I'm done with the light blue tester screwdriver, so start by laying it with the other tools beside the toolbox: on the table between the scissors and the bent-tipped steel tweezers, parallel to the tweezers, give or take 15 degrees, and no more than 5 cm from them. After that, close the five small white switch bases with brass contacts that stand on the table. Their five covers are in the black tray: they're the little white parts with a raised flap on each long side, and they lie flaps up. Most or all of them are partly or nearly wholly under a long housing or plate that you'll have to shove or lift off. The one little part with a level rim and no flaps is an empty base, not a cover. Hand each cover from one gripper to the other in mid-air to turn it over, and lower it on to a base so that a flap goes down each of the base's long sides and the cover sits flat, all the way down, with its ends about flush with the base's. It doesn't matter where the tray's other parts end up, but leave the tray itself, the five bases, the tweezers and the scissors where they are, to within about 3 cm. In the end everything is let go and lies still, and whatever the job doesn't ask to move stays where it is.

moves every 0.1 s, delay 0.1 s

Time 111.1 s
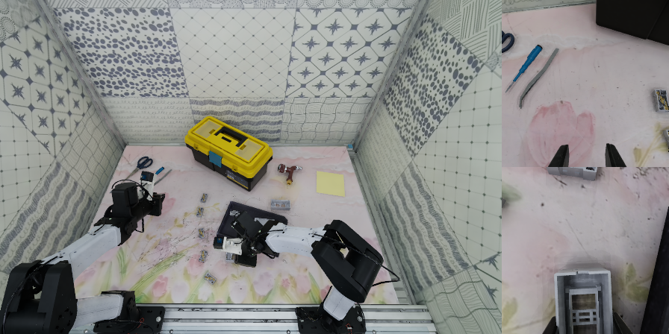C550 R486716327458591503508500600035 L414690376515558580598500482028

R496497498499499503500
R497496499
R497496500
R498497501
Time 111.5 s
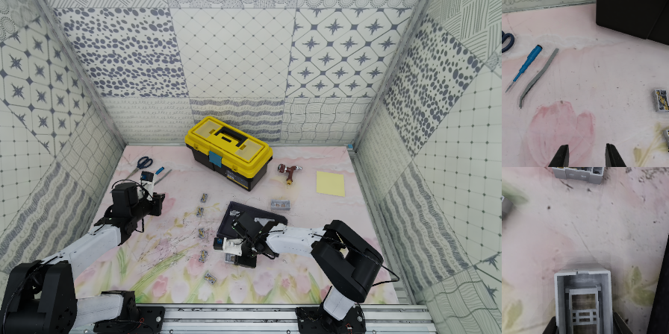C550 R485716327456590502508502600035 L414690376515558580598500482028

R499497501
R499498501
R500498501
R500498501
R500498501
R500498501
R500498501
R500498501
R500498501
hold
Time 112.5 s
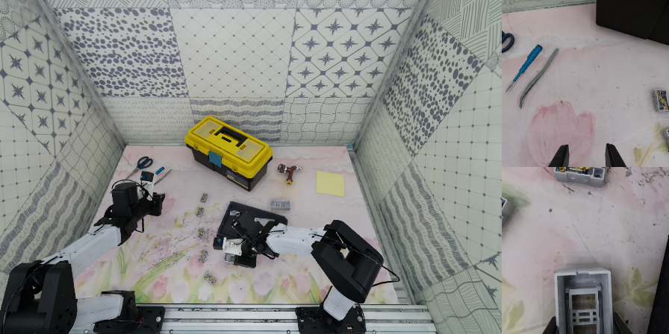C550 R485716327456590502507502600035 L414690376515558580598500482028

hold
hold
hold
R500500501501500500520
R500500501501500500520
